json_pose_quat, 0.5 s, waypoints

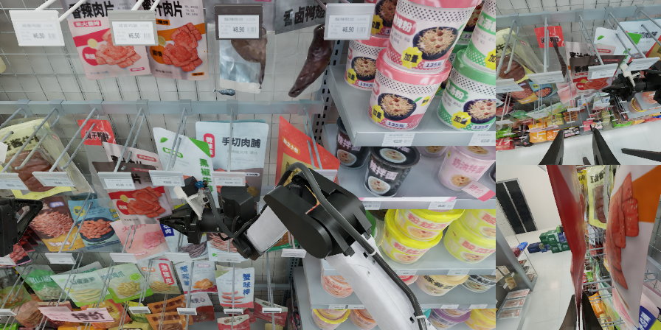R 363 205 1296, 8 99 -6, 98 -9 -16, 4. L 204 340 1537, 83 -15 -54, -17 -98 1, 25. Camera -104 13 1908, 73 0 -68, 0 -100 0
{"right": {"position": [0.363, 0.205, 1.296], "rotation": [0.505, -0.574, -0.446, -0.466], "gripper": 0.004}, "left": {"position": [0.204, 0.340, 1.537], "rotation": [0.045, 0.874, -0.074, 0.479], "gripper": 0.025}}

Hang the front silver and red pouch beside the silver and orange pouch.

{"right": {"position": [0.363, 0.205, 1.292], "rotation": [0.505, -0.579, -0.443, -0.463], "gripper": 0.000}, "left": {"position": [0.204, 0.339, 1.537], "rotation": [0.045, 0.873, -0.075, 0.479]}}
